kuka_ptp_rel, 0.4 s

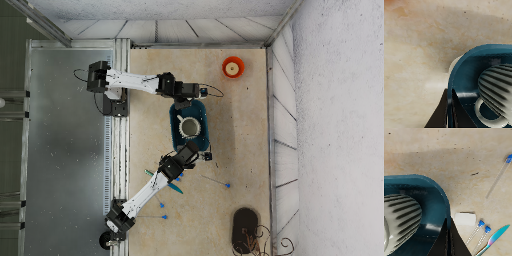R joints 45 119 106 -55 8 40, 368 27 139, 36 17 -92, 9 -98 -15, 4. L joints -5 90 71 -53 6 -14, 345 262 138, 30 -13 -95, 12 -98 17, 4. Camera 365 68 1311, 0 6 -100, 100 0 0

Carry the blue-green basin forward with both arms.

R: PTP_REL {A1 -4.98, A2 5.49, A3 6.74, A4 -0.68, A5 -2.09, A6 -4.57}
R: GRIP(0.0)
L: PTP_REL {A1 -1.81, A2 9.52, A3 8.81, A4 0.93, A5 -0.47, A6 -1.60}
L: GRIP(0.0)
